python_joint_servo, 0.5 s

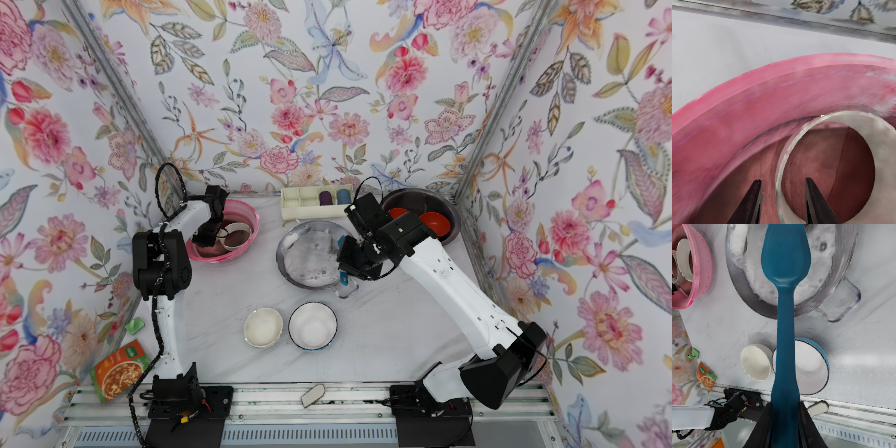R joints 36 82 91 -73 -11 55, 241 -89 265, 24 41 -88, -22 -86 -46, 19. L joints 1 131 107 -57 -31 -90, 476 398 62, 14 52 -84, 99 0 17, 30. Camera -125 -64 872, 64 0 -77, -1 -100 0
right.servo_j([0.620, 1.431, 1.585, -1.268, -0.198, 0.958])
right.gripper.move(0.019)
left.servo_j([0.012, 2.292, 1.875, -0.988, -0.542, -1.568])
left.gripper.move(0.030)

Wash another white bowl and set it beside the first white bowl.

right.gripper.move(0.000)
left.servo_j([0.028, 2.309, 1.851, -0.950, -0.530, -1.541])
